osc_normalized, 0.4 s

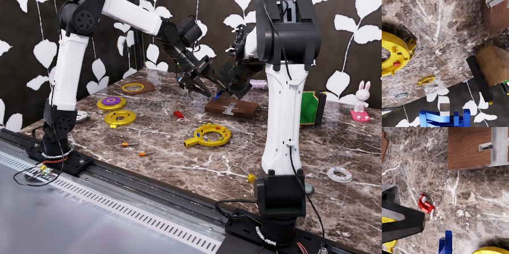R 376 -7 125, 35 63 -69, 9 -75 -65, 9. L 383 24 131, 11 -74 -67, 93 -16 33, 56. Camera -500 -400 527, 76 44 -48, 49 -87 -1

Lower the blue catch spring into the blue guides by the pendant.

[0.000, 0.000, 0.000, 0.001, 0.003, -0.003, 1.00, -0.228, 0.108, -0.054, 0.301, -0.285, -0.106, -0.21]
